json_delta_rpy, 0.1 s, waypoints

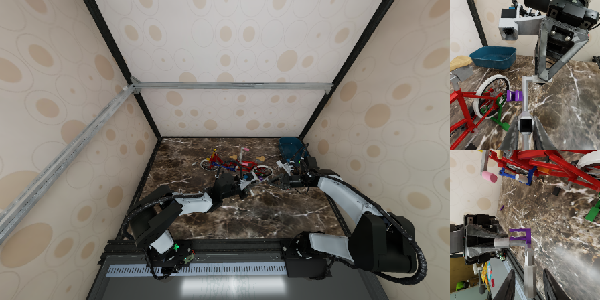R 255 -173 174, 18 86 -48, 26 -52 -81, 31. L 255 -90 175, 36 -91 -21, -93 -35 -8, 16. Camera -55 63 793, 65 -1 -76, -1 -100 1

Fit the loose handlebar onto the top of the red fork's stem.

{"right": {"position": {"x": 0.7, "y": 0.2, "z": 0.3}, "rotation": {"roll": 0.1, "pitch": -0.7, "yaw": 0.5}}, "left": {"position": {"x": -0.1, "y": 0.1, "z": -0.3}, "rotation": {"roll": 0.3, "pitch": -0.1, "yaw": 0.4}, "grip": 0.00}}
